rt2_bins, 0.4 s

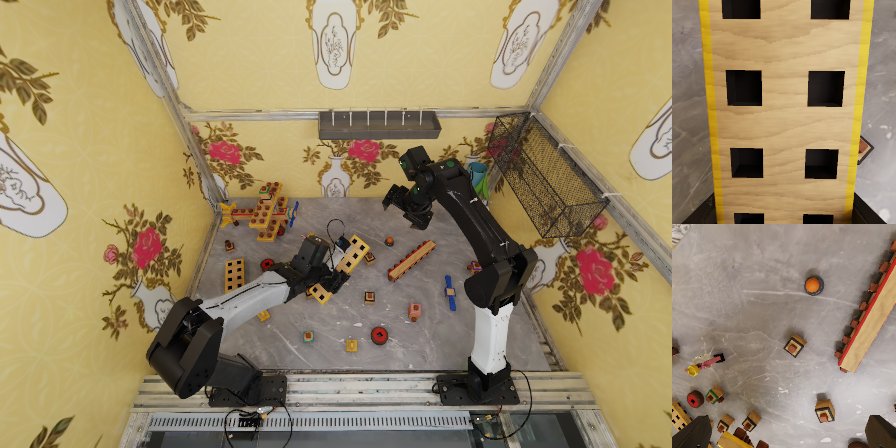R 411 -124 264, 33 19 -93, -47 -82 -33, 87. L 300 59 145, 49 -52 -70, -74 -67 -1, 63. Camera -141 58 882, 65 1 -76, 0 -100 -2

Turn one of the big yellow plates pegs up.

0 104 148 115 167 166 140 1 110 133 146 126 80 97 192
